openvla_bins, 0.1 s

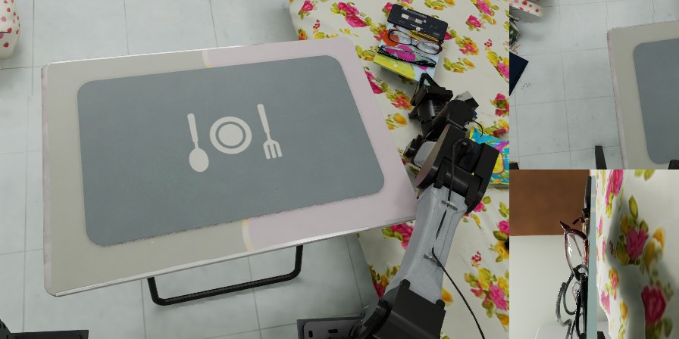R 413 -222 1101, 3 -87 49, -11 48 87, 5. L -368 -105 444, -12 -11 99, 99 -4 12, 92. Camera 714, 12 -39 -92

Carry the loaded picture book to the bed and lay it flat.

128 128 129 126 128 128 0 128 128 128 128 128 128 255
